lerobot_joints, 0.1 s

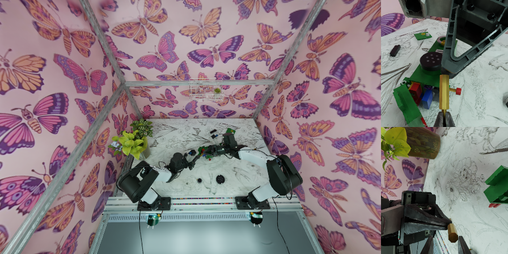R joints 24 90 48 -3 -53 34, 277 -27 151, 5 91 -42, 28 -41 -87, 26. L joints -38 87 19 53 21 6, 258 24 124, 48 -84 -26, -87 -50 -1, 4. Camera -114 77 889, 65 0 -76, -1 -100 0
{"right_j1.pos": 24.5, "right_j2.pos": 89.8, "right_j3.pos": 47.9, "right_j4.pos": -2.6, "right_j5.pos": -53.3, "right_j6.pos": 33.7, "right_grip.pos": 28, "left_j1.pos": -38.4, "left_j2.pos": 87.0, "left_j3.pos": 18.6, "left_j4.pos": 52.5, "left_j5.pos": 21.3, "left_j6.pos": 6.4, "left_grip.pos": 4}

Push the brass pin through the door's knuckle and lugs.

{"right_j1.pos": 26.5, "right_j2.pos": 92.3, "right_j3.pos": 48.0, "right_j4.pos": 0.5, "right_j5.pos": -50.8, "right_j6.pos": 36.5, "right_grip.pos": 28, "left_j1.pos": -38.4, "left_j2.pos": 87.0, "left_j3.pos": 18.6, "left_j4.pos": 52.5, "left_j5.pos": 21.3, "left_j6.pos": 6.4, "left_grip.pos": 0}
